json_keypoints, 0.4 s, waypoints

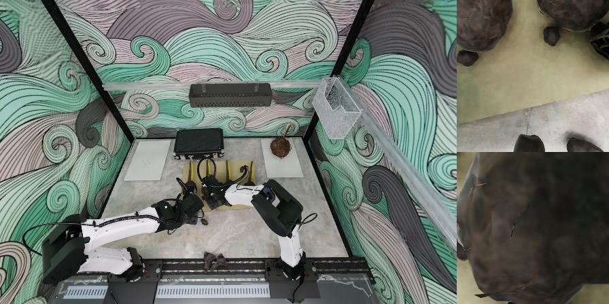R 301 11 21, 37 28 -89, 59 -81 -1, 19. L 214 103 84, 52 -8 -85, -17 -99 0, 20. Camera -128 -67 880, 65 0 -76, -1 -100 -1
{"right": {"points": [256.7, -22.5, 127.9, 289.1, 27.0, 21.6, 312.4, -4.8, 21.3]}, "left": {"points": [151.5, 113.0, 186.2, 210.5, 83.4, 84.1, 217.0, 122.3, 84.2]}}

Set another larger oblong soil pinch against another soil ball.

{"right": {"points": [258.0, -21.2, 126.7, 285.6, 36.0, 20.8, 320.4, -11.0, 20.6]}, "left": {"points": [151.5, 113.0, 186.2, 210.9, 86.1, 84.1, 216.5, 119.8, 84.2]}}
